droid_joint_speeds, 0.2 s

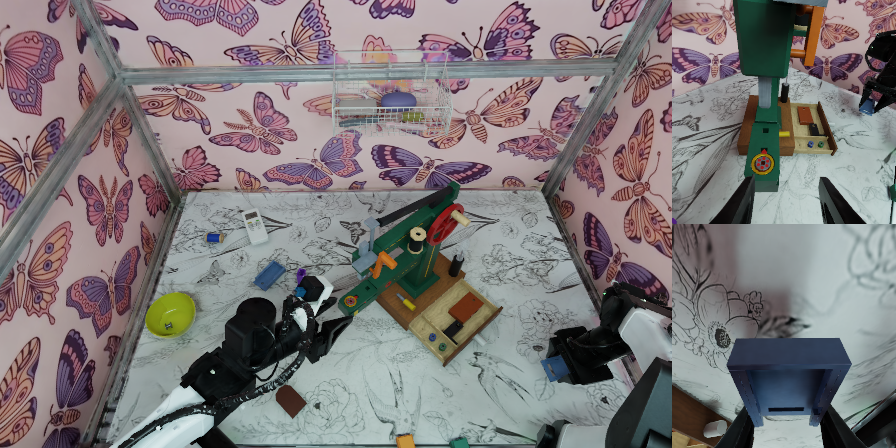R joints -32 77 44 -59 -9 47, 176 -376 62, 4 16 -99, -98 -19 -7, 43. L joints -38 46 28 2 17 -1, 221 75 231, 56 -79 -27, -79 -60 10, 47. Camera -108 70 880, 64 1 -77, 0 -100 -2

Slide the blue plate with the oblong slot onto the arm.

[0.14, -0.22, -0.03, 0.08, 0.10, -0.16, 0.66, -0.49, 0.13, 0.39, -0.16, -0.35, -0.72, 0.42]
